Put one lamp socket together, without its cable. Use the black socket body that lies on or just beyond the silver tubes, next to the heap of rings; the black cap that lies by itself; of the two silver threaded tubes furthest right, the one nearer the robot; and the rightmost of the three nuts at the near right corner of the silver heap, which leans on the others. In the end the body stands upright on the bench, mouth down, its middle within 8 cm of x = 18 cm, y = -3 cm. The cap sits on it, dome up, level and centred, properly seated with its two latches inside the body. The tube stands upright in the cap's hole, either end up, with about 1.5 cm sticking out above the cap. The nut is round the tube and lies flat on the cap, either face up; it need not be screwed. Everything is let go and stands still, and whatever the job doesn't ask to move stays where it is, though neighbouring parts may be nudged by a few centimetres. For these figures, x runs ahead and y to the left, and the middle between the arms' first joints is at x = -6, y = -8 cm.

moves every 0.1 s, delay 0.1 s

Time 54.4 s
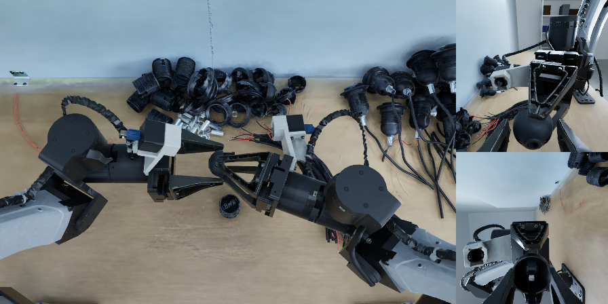C569 R494627290408505538504600497037 L499627291600503500500499400046

L500501500500500500491
L500501500499500500491
L500501500499500500491
L500501500500500500491
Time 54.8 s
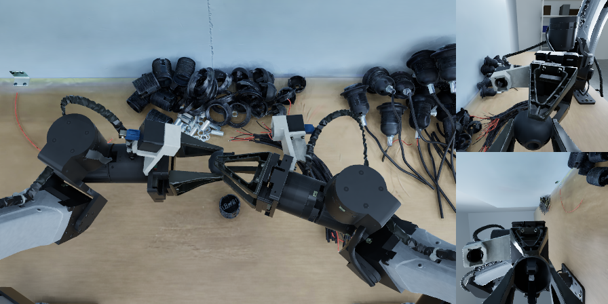C569 R494627290408505538504600497037 L499627291600503500500499400037

L499501500500500500495
L499501500500500500495
L500501500500500500495
L500501500500500500506
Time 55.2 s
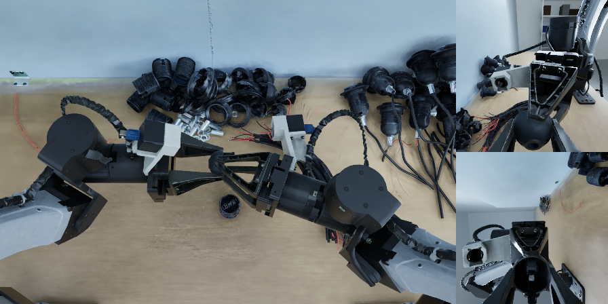C569 R494627290408505538504600497037 L499627291600503500500499400037

hold
hold
R500500501500501500526
R500500500500501500526
